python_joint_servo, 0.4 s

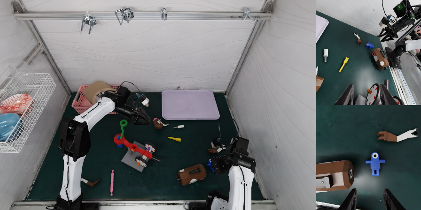R joints -20 50 39 -62 -11 -36, 173 -343 117, 36 6 -93, 21 -98 1, 43. L joints -21 127 111 -59 70 47, 365 -16 203, -28 -90 -32, -87 10 49, 38. Camera -125 -61 900, 65 -1 -76, -1 -100 0
right.servo_j([-0.349, 0.868, 0.685, -1.074, -0.190, -0.634])
right.gripper.move(0.043)
left.servo_j([-0.364, 2.211, 1.937, -1.036, 1.224, 0.821])
left.gripper.move(0.038)

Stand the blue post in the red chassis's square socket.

right.servo_j([-0.407, 1.007, 0.578, -0.929, -0.149, -0.713])
right.gripper.move(0.044)
left.servo_j([-0.367, 2.231, 1.950, -1.010, 1.192, 0.811])
left.gripper.move(0.037)
